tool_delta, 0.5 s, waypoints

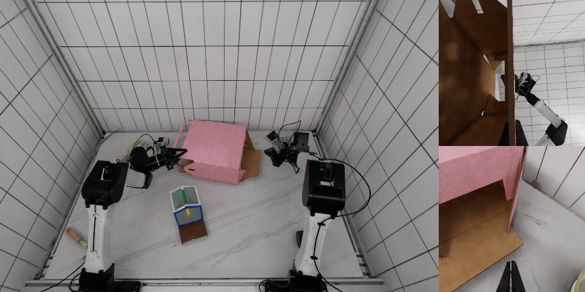R 210 818 671, -59 54 60, 69 -5 72, 0. L -163 772 637, 92 -2 39, 0 -100 -5, 3. Camera 898, -1 75 66, 100 1 0

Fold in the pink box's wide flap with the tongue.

R510505519505503496500 L486487498503493492497
